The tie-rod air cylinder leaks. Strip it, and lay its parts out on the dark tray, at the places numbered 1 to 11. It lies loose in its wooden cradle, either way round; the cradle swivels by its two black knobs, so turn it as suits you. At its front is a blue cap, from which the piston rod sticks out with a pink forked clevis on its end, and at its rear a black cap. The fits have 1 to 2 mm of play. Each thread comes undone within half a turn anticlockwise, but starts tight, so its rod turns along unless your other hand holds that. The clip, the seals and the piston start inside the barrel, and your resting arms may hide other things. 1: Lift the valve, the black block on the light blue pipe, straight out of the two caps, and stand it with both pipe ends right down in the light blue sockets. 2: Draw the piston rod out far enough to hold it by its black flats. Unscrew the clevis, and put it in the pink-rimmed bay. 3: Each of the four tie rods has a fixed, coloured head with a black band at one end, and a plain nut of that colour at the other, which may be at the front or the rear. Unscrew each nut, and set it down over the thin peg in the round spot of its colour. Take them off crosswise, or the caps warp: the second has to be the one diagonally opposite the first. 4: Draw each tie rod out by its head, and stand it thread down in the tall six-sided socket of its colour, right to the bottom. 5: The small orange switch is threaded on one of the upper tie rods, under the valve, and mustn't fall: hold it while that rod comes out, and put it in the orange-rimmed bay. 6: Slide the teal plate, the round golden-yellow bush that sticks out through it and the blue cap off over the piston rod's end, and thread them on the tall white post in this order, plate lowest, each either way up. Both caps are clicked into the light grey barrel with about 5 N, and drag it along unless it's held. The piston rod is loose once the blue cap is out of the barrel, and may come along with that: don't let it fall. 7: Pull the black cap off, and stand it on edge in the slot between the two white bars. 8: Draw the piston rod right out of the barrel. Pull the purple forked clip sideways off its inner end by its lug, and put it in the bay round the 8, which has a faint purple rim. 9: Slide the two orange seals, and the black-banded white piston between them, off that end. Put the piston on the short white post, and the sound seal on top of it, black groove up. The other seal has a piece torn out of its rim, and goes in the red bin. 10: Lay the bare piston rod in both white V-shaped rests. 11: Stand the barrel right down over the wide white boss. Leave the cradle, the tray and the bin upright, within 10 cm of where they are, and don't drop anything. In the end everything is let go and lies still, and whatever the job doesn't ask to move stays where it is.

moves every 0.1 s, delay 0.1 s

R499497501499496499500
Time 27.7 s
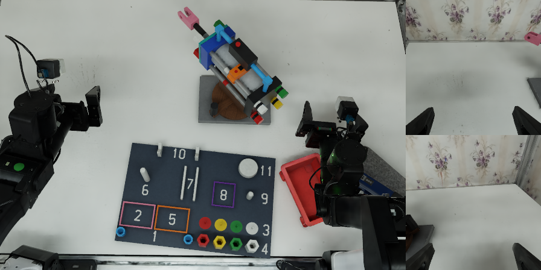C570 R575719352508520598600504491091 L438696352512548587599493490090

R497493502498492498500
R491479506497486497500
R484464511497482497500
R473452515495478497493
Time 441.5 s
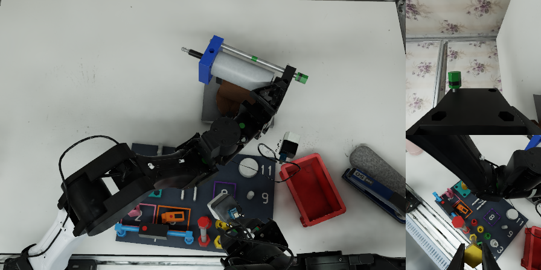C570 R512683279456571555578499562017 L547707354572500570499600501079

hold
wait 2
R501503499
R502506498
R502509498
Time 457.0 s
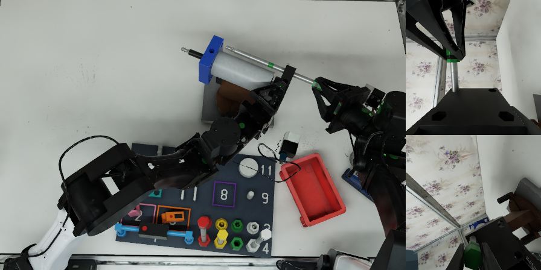C570 R565700356449529581481588457018 L547707354572500570499600501079

hold
R502501498
R505501497
R507501496
R507501496
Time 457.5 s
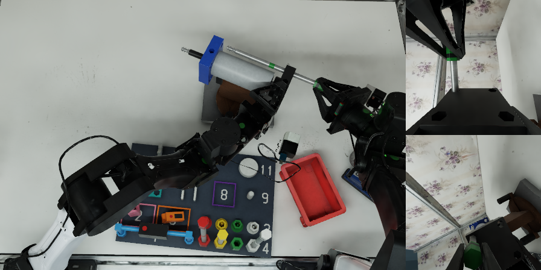C570 R566700356449529581482589457018 L547707354572500570499600501079

R507501496
R508501496
R508501496
R507501496
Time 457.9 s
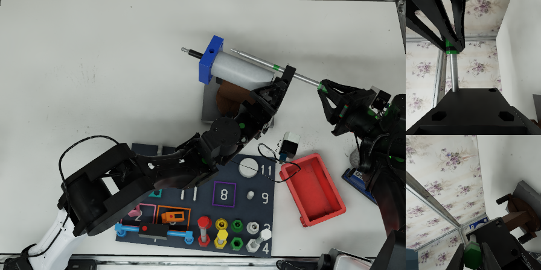C570 R568700355449528581482589458018 L547707354572500570499600501079

R507501496500500500490
R508501496
R509501495501500500490
R508501496
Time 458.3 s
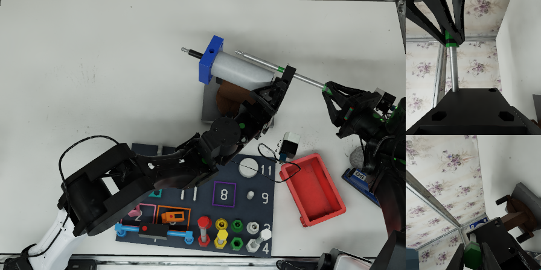C570 R571700354449528581482589458018 L547707354572500570499600501079

R507500496501500499490
R507500496
R508500496502499499490
R507500496
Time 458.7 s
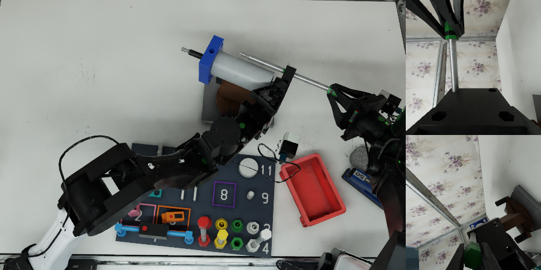C570 R573700353450527582483590460018 L547707354572500569499600501079

R507501496
R507500496501499499490
R507500496501499499490
R506501496
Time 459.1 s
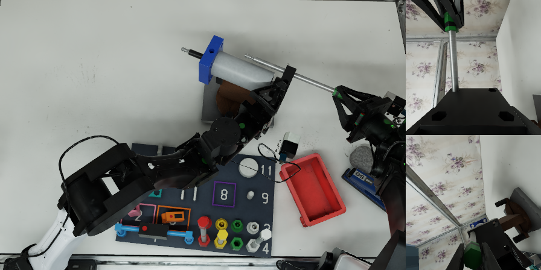C570 R576700351450526582484591462018 L547707354572500569499600501079

R506501496501500500490
R507501496501500500490
R508501496502500499490
R507500497
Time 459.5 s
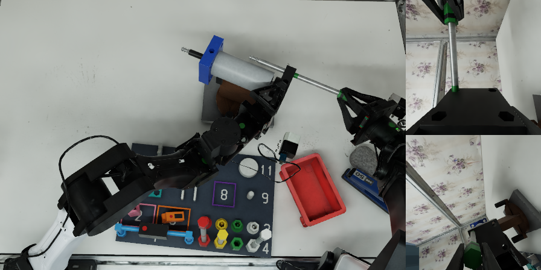C570 R578700350450525583484591463018 L547707354572500569499600501079

R506500497
R507500496502499499490
R508501496
R507501496502499500490
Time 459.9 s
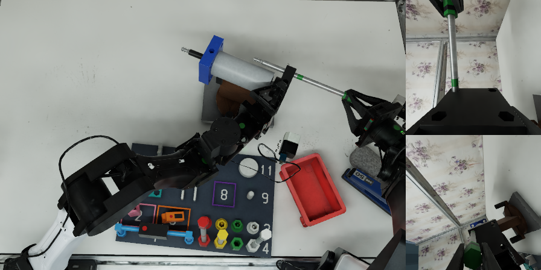C570 R581700349451524584485593465018 L547707354572500569499600501079

R506501497
R506501497502499499490
R506501497
R505501497
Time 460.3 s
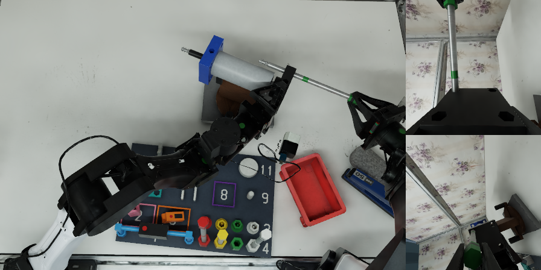C570 R583699348451522584486593467018 L547707354572500569499600501079

R506502497501498500490
R506502497501498500490
R507502496
R505503497501498501490
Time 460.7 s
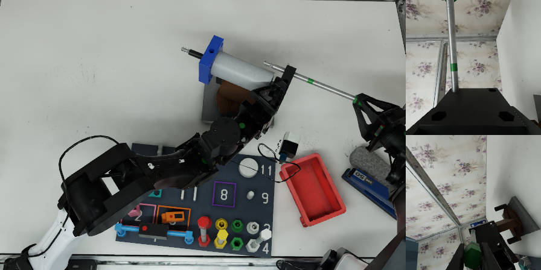C570 R586699347452521585488595470018 L547707354572499570500600501079

R505503497
R505503498501498500490
R506502497
R505502498
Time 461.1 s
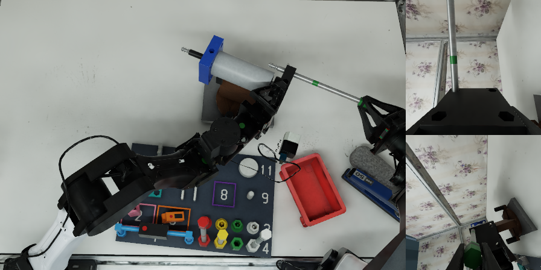C570 R588699345452520586488595471018 L547707354572499570500600501079

R506502498503498499490
R506503498505498499490
R504502498505498499490
R502501499506498498490
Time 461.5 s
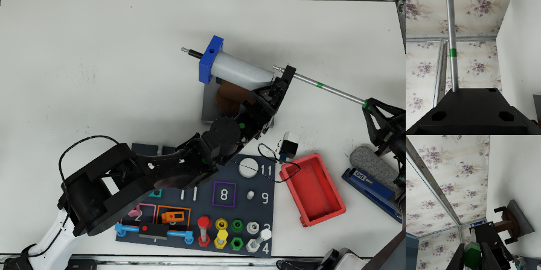C570 R590699344452518586489596474018 L547707354572500570499600501079

R502500500508498497490
R502500500509498496490
R502501500510498497490
R502500500508498497490
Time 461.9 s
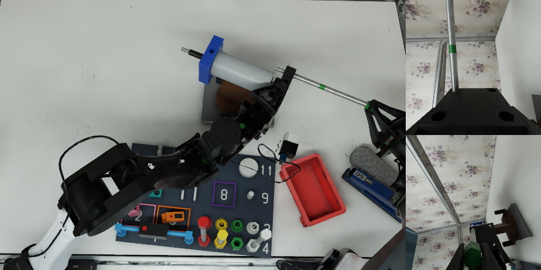C570 R591700343453513587494598482018 L547708353572500569499600501079

R502499500506498498490 L500498500
R502498499501498500490 L500497501
R502499499496498502490 L500497501
R502501499493498504490 L500498500
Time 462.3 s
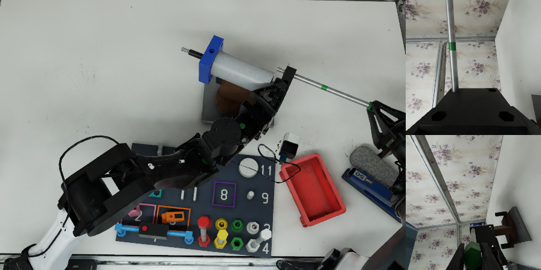C570 R592700343453510588496599486018 L547708353572501569499600501079

R503499499491498504490 L500498501
R503499499492498504490 L500498501
R502499499493498503490
R502500498498498501490
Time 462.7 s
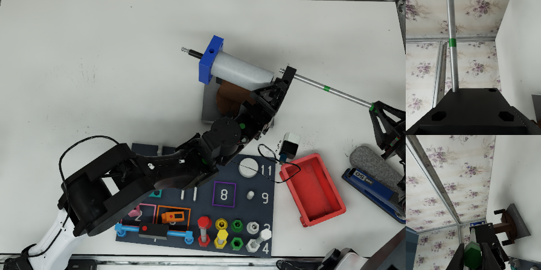C570 R594700343452514587492598479018 L547707353572500569499600501079

R502499498503499499490
R502499498507499497490
R502499499509498496490
R502499499509498497490
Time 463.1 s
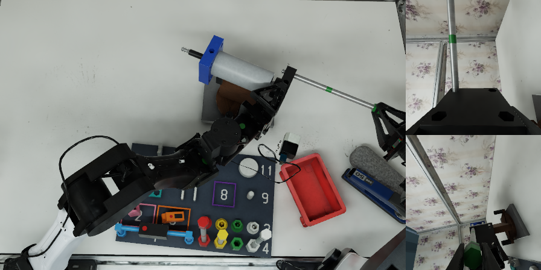C570 R595699342453513587493598482018 L547707353572500569499600501079

R502500500508498497490
R503500499502498500490
R503500499497498502490 L499499502
R503501499493498504490 L499499502
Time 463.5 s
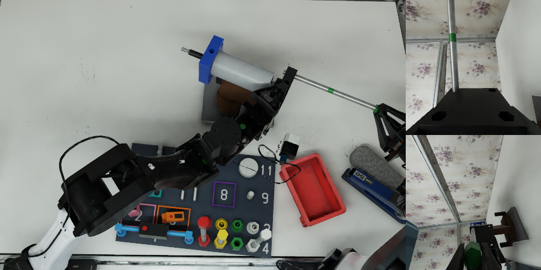C570 R596700341453509588496599487018 L547707353573500569499600501079

R503500499491498504490 L498499502
R503499498491499504490 L499499502
R502500498491499504490
R502500498496499502490
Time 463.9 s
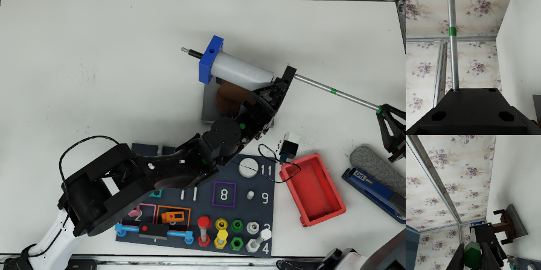C570 R597700341452514587492598480018 L547707353572500570499600501079

R502500498501499499490
R502499498506498497490
R502499499509498496490
R502500499510498495490
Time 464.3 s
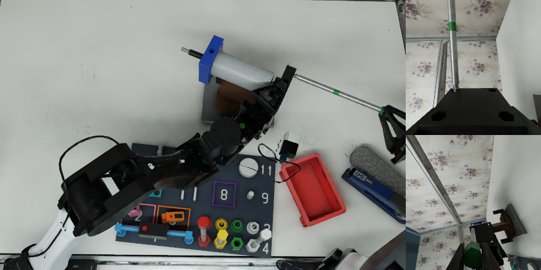C570 R599699340453514587492598480018 L547707354572500570499600501079

R502500500510498496490
R503500500505498498490
R502499499499498501490
R502499499495498503490
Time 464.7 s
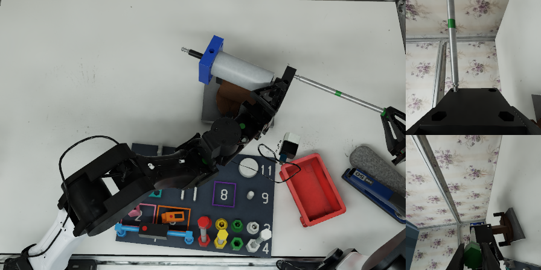C570 R600700340453510588496599487018 L547708353572500569499600501079

R502499499492498504490
R502499499491498504490
R501500498490498505490
R502500496492498504490
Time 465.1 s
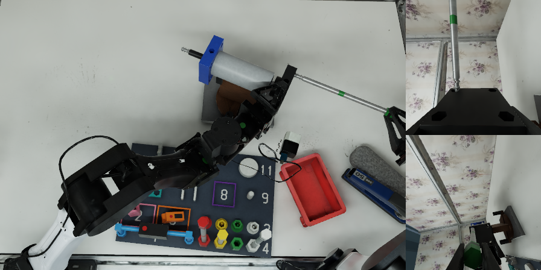C570 R601700340453514587492598480018 L547707354572499570500600501079

R504501495494498503490 L500503499
R502499495497497504490 L500509498
R500498496498496505490 L500513498498501504490
R497498498499496505490 L500513498498501504490
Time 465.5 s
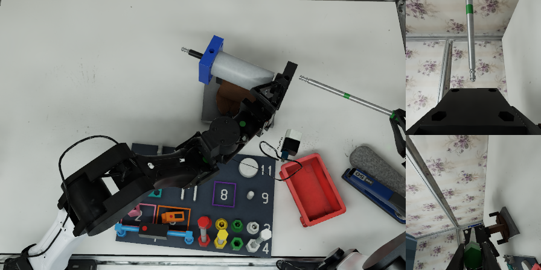C570 R604701338455520587493596475018 L547704354571495570503600504079

R496495499500496505490 L500513498498501504490
R495494500501496504490 L499513498498500504490
R495493501501496504490 L499512498498500504490
R496492501502496504490 L499512498498500503490
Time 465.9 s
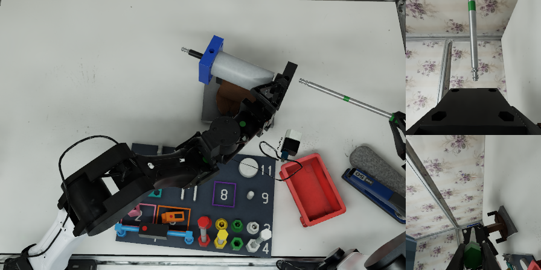C570 R604702338455521587492596473018 L547704354572496570502600503079

R496492501502496504490 L499509499498500502490
R496492501502496504490 L500506499
R495494500502497504490 L500503499
R496495499501498503490
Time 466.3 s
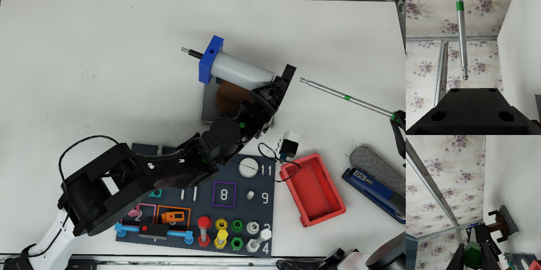C570 R604701338454520586492596473018 L547706354572499570500600502079

R497497499
R498498500
hold
hold
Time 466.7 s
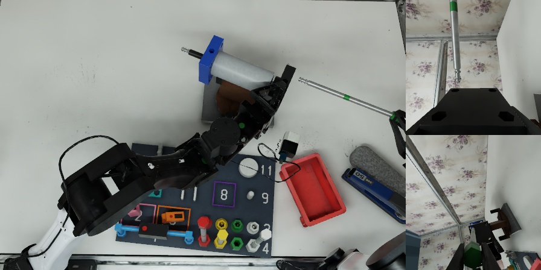C570 R604700338452518586490596474018 L547707354572499570499600502079

hold
hold
R498490501
R496480501501499499490
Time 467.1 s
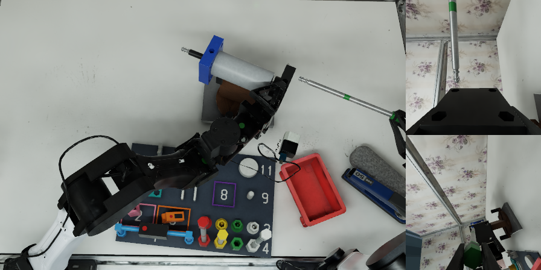C570 R604700338452518586489596474018 L547707354572499570499600502079

R496470501
R496465500
R495466499 L505499497
R494469498 L511498494
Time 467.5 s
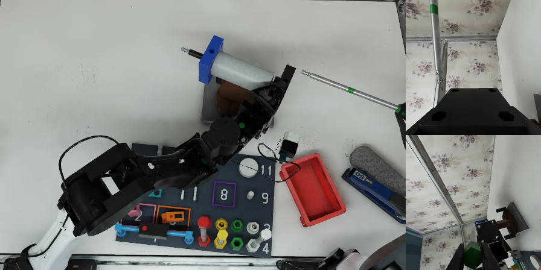C570 R604691338452517586491597476018 L547707354572499570500600501079

R495480498497500502490 L512497490
R496490498497500502490 L514494486
R496498498497500502490 L510492486499501500490
R497500499 L504493487497500501490
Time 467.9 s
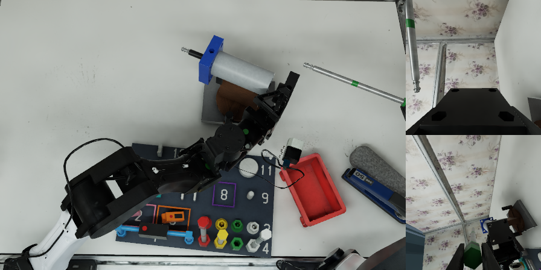C570 R603685338451517586490596475018 L549709350572500569499600501079

R498499499 L499496489494500502490
L497497488492500503490
L495493489490500504490
L496487488489501503490
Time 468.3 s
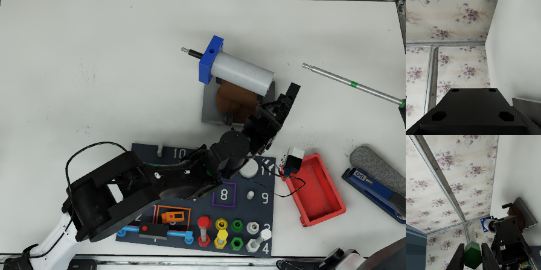C570 R602685338451518585488596473018 L549715346572509568493600493079

L496483488489501502490
L496486488488501503490
L496491488487500504490
L496495488486501505490
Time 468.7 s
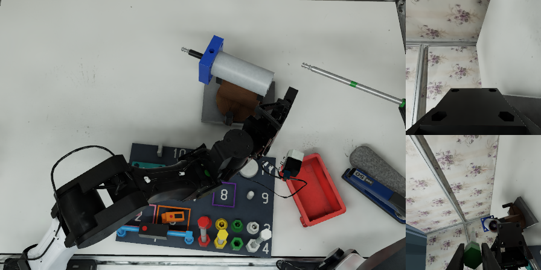C570 R602685338451518585488596474018 L548715344571520567489598482079

L496494488486501505490
L497490489487501504490
L497485490486500504490
L498481492486500503490
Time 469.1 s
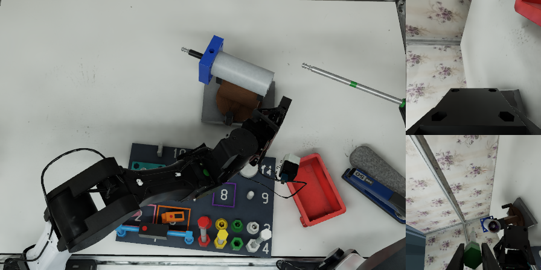C570 R602685338451518585489596474018 L546720341568536564481593468079

L497479491484499504490
L495480490482498504490
L492482489480498506490
L489484487479497507490
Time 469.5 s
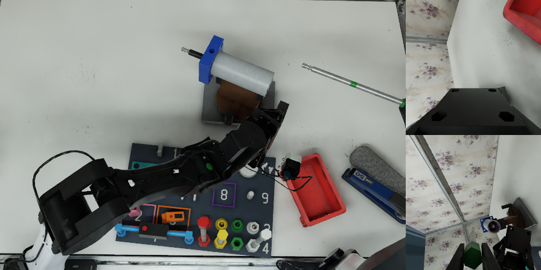C570 R602685338451518585489596474018 L545721339564550558476585453079

L485485485478496508490
L480486485478495508490
L475484484477495509490
L471483483478494509490
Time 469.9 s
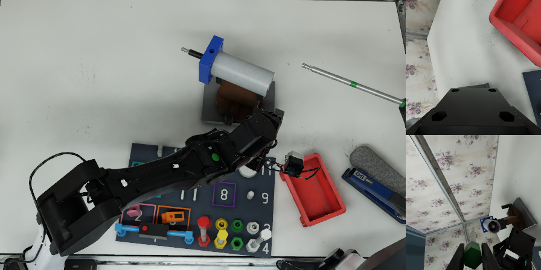C570 R602685338451518585489596474018 L542722336557566549471572436079

L466480481478493509490
L462479477478492509490
L458478473478492510490
L454476471478492510490
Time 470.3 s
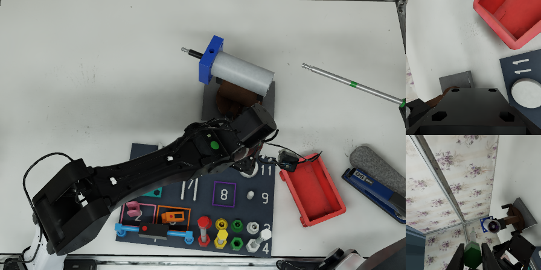C570 R602685338451518585489596474018 L536722333547579540470557423079

L451476469479492510490
L448476467480492510490
L457478471484493508490
L457480470484493508490
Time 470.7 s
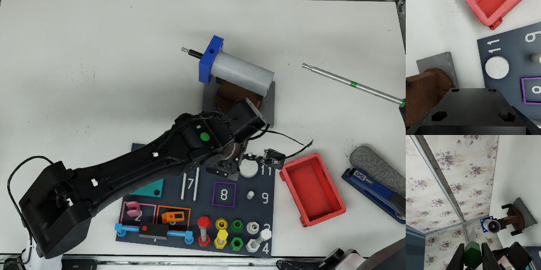C570 R602685338451518585489596474018 L523719327534590527473537411079

L454483469484493508490
L456485470485494508490
L452490468484493509490
L452497466484493510490
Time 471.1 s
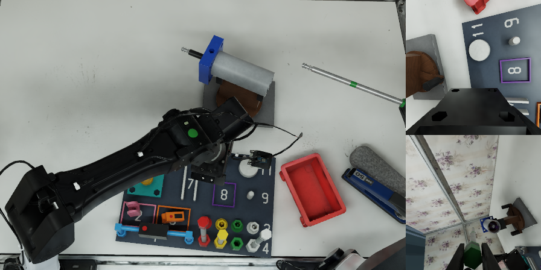C570 R602685338451518585489596474018 L514716322527594519478525406079

L458500469485495510490
L464505472486495509490
L471506476488495508490
L473507477489496507490
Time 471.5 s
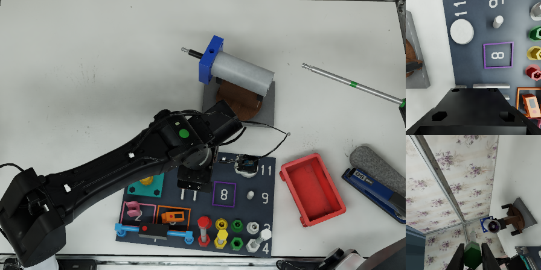C570 R602685338451518585489596474018 L506719317519598511482514403079

L478506480490497506490
L482505484492498505490
L485504486493498504490
L486504487493498504490
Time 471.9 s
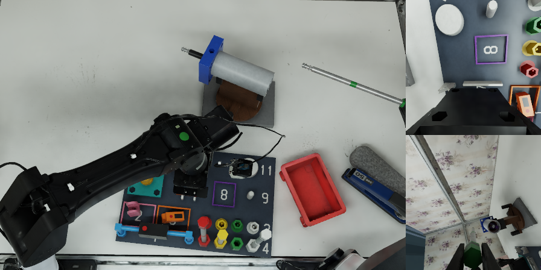C570 R602685338451518585489596474018 L503723314516599507485509402079

L487505487493499504490
L488506488493499504490
L487508488492499505490
L487507488492499505490
